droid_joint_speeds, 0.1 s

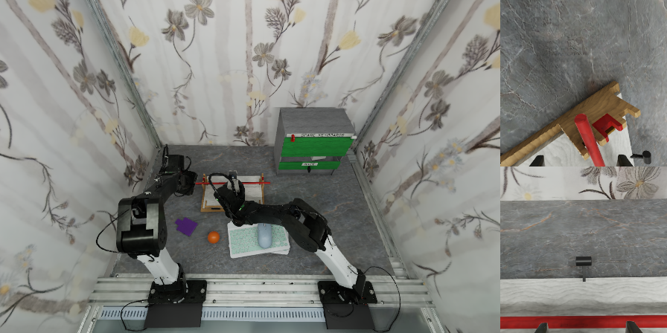R joints 58 136 94 11 51 27, 419 125 96, 94 5 -34, 4 -100 -3, 45. L joints 4 99 64 -22 10 -73, 422 308 89, 52 -13 -84, 81 -25 53, 44. Camera -107 61 878, 63 -1 -78, 0 -100 2

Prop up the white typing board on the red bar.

[0.00, -0.01, -0.01, -0.01, 0.00, 0.01, 0.53, 0.12, 0.24, 0.39, -0.42, 0.30, -0.43, 0.55]
